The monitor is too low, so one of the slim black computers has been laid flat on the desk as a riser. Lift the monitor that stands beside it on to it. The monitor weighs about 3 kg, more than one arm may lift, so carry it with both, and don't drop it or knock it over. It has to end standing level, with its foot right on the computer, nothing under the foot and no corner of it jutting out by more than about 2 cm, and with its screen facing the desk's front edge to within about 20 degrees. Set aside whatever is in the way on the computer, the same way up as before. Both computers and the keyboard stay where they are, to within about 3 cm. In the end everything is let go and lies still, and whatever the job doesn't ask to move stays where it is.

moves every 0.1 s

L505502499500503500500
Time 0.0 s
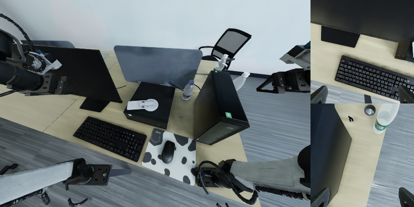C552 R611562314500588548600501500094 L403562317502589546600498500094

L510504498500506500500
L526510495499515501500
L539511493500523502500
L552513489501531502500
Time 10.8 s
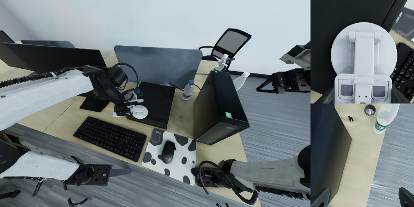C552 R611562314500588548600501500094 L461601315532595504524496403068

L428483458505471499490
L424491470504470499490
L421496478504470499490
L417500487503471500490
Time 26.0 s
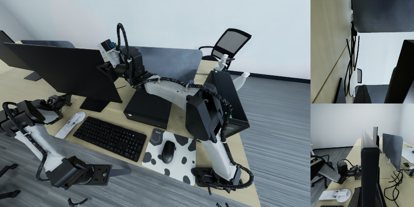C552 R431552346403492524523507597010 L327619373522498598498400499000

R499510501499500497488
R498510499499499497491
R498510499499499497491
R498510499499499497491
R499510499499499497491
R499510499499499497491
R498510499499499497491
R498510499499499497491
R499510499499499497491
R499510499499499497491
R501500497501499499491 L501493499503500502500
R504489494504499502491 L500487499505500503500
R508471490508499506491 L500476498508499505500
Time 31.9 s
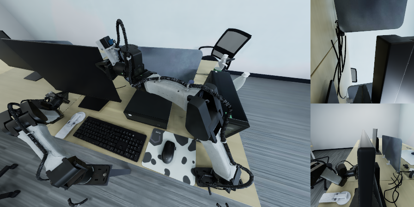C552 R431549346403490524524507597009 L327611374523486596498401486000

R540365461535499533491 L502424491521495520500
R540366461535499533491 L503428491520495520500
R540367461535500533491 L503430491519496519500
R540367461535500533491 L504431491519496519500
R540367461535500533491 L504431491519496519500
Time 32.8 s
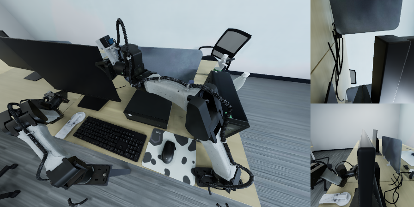C552 R431548346403490524523507597009 L327609374521484596499401484000

R540370461534500532491 L505434491518497519500
R540370461534500532491 L505434491518497519500
R540370461534500532491 L505434491518497519500
R540370462534500532491 L505435490518497519500
R540370461534500532491 L505435490517497519500
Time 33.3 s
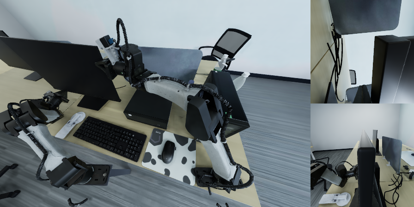C552 R431548346404489524523507597009 L326609374521484596499401484000

R540371462534500532491 L505436490517497519500
R539372462534500532491 L505436490517497519500
R539371462534500531491 L505435490517497518500
R539371462533500531491 L505435490517497518500
R538371463532500530491 L506432490516498518500
R537371465532500529491 L506431490515498517500
R537371466530500527491 L508429491514499516500
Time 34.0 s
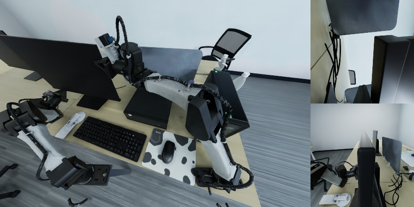C552 R431546346404489524523507597009 L326606374521483596499402483000

R536373467529501525491 L510429491513499515500
R537378468527501523491 L514432491512499514500
R539384470525501521491 L518436491510500513500
R541390471524502519491 L523441490509500512500
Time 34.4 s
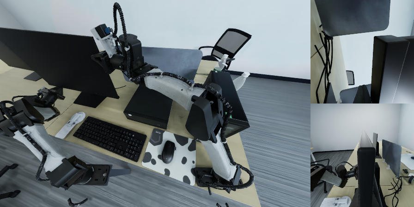C552 R432539345404488524523506597009 L326599374521481596500402481000

R543395471522502517491 L527445490507501510500
R545399471521502516491 L532446490507501510500
R547403473519502514491 L536446492506502509500
R549408474518502513491 L539445492506502508500
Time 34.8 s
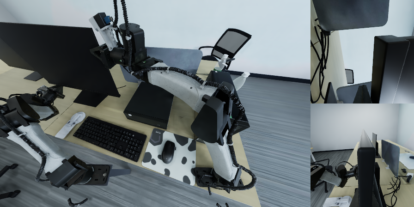C552 R436533344404490525525507597009 L332594373522484596498401484000

R549414474518501512491 L540446492507502508500
R548421475517501511491 L539447491507502508500
R546429475516500510491 L538450490507501507500
R543436475515500509491 L535454489506501507500
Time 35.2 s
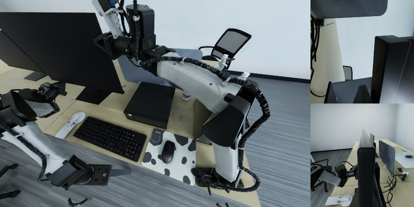C552 R445525343404492528527508596009 L342588374525485596496401485000

R540442476515500508491 L533458488506500507500
R536448477514499507491 L530460488506500507500
R532452478514498507491 L527462488507500507500
R528456479514498507491 L522462488508500507500
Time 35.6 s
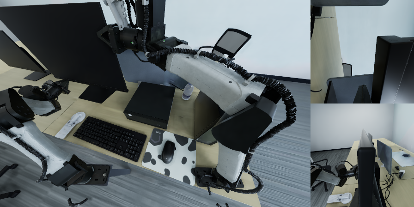C552 R451520343405493530529509595009 L350586374527487596494401489000

R526459479514498507491 L520463487509499508500
R523461479514497507491 L516464487509499508500
R521461479514497507491 L514464486509499508500
R519462479514497507491 L511462487510499509500
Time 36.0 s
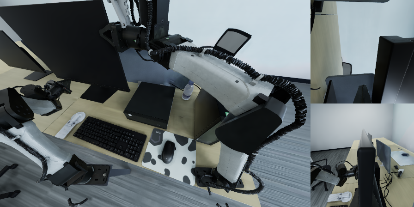C552 R453520343405494530530509595009 L353586374527489596492401491000

R518462479515497507491 L510462486511499510500
R517462478515497507491 L509461486511499510500
R517462478515497507491 L509461486512499510500
R517462478515497507491 L509461486512499510500
R517462479515497507491 L509461486512499510500
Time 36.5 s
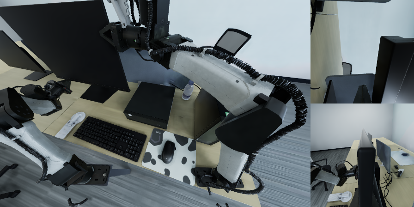C552 R453520343405494530530509595009 L353586374527489596491401491000

R517462478515497507491 L509461486512499510500
R516460480514497508492 L509461486512499511500
R515460481514497508491 L508461485512499510500
R515461481514497508491 L507461485512499510500
R515461481514497508491 L507461485512499510500
R516461481514497508491 L509460485512499510500
R517461480513497508491 L510459485512499510500
